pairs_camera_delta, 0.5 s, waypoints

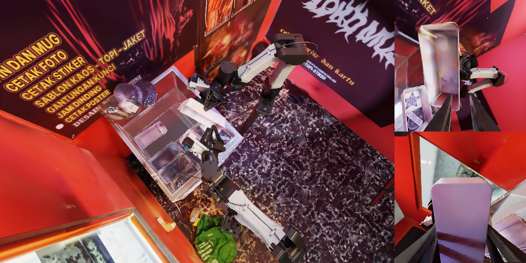R 15 -85 827, -50 79 -35, -47 9 88, 78. L 53 -8 776, 6 -94 34, 54 -26 -80, 31. Camera 1022, 0 -29 -96

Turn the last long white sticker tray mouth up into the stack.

R: position x=+0 y=+0 z=+0 grip=-15 | L: position x=+4 y=-40 z=+18 rotation rx=+0.3 ry=+0.6 rz=+1.6 grip=+1
